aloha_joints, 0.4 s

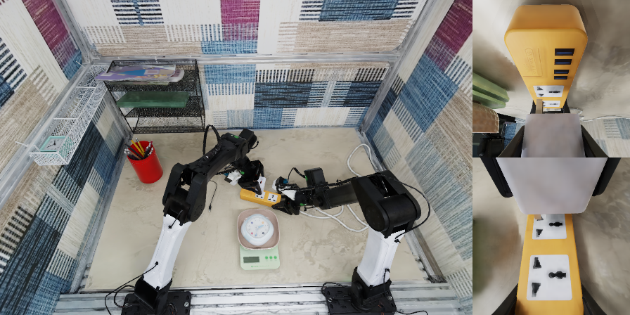R joints 15 110 44 12 -42 -40, 344 -99 17, 26 76 -59, 94 -34 -3, 50. L joints -32 136 120 -65 33 -106, 372 -33 84, -19 -52 -83, 95 -33 -1, 50. Camera -140 62 875, 64 -1 -77, -3 -100 -1
[-0.563, 2.373, 2.087, -1.132, 0.569, -1.845, 0.55, 0.262, 1.912, 0.772, 0.216, -0.736, -0.693, 0.54]

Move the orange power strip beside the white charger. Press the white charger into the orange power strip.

[-0.556, 2.388, 2.084, -1.124, 0.606, -1.843, 0.37, 0.262, 1.912, 0.772, 0.215, -0.736, -0.693, 0.37]
